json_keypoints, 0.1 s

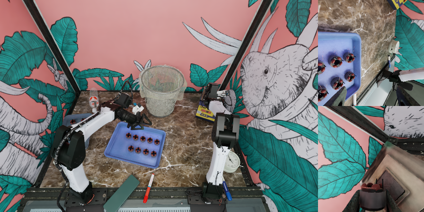R 613 -439 149, 78 -41 -48, -60 -26 -75, 34. L 323 18 172, -6 -78 -62, -8 -61 78, 70. Camera -125 -23 900, 63 -4 -77, -1 -100 4
{"right": {"points": [519.6, -389.4, 205.7, 629.2, -431.9, 169.2, 596.4, -446.1, 128.1]}, "left": {"points": [329.9, 111.9, 246.7, 319.5, -9.8, 207.8, 327.1, 45.6, 137.0]}}

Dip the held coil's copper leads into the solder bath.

{"right": {"points": [515.4, -389.2, 237.9, 621.8, -432.0, 196.7, 596.8, -443.4, 165.2]}, "left": {"points": [329.8, 111.9, 246.6, 319.3, -9.7, 207.6, 326.8, 45.6, 137.0]}}
